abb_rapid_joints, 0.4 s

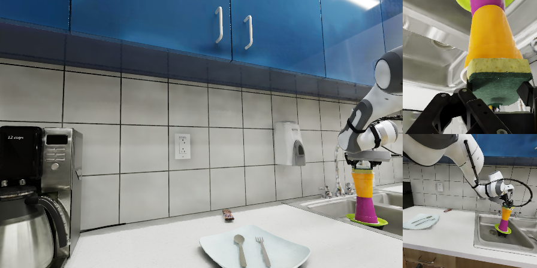R joints -36 46 -9 -76 -10 160 19, 649 -609 315, 37 -52 -77, 82 58 -1, 57. Camera 14 457 417, 93 -35 8, -35 -94 -2
MoveAbsJ [-36.2,45.6,-8.7,-75.9,-10.1,159.9,19.3], vmax, fine, tool0;
g_MoveTo 57.1;

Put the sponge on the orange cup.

MoveAbsJ [-35.7,45.1,-9.1,-76.5,-10.2,159.9,19.9], vmax, fine, tool0;
g_MoveTo 87.6;
